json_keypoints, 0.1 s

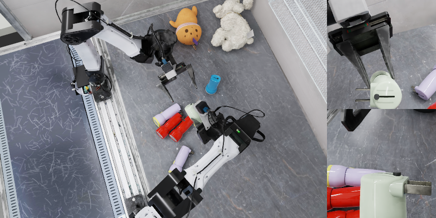R 310 -32 159, -26 77 -59, 94 33 2, 35. L 289 63 191, 13 -99 -10, -95 -9 -30, 93. Camera 112 -235 1051, 10 29 -95, 94 -33 0
{"right": {"points": [340.6, -124.1, 229.2, 283.8, -41.1, 158.2, 335.9, -22.7, 159.5]}, "left": {"points": [274.3, 181.6, 203.4, 235.9, 58.1, 174.3, 343.0, 68.3, 208.7]}}

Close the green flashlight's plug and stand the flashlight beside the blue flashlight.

{"right": {"points": [340.0, -124.0, 228.8, 297.1, -33.2, 162.3, 315.9, -26.5, 162.3]}, "left": {"points": [278.2, 179.4, 204.2, 240.9, 55.5, 174.4, 348.1, 66.6, 210.3]}}
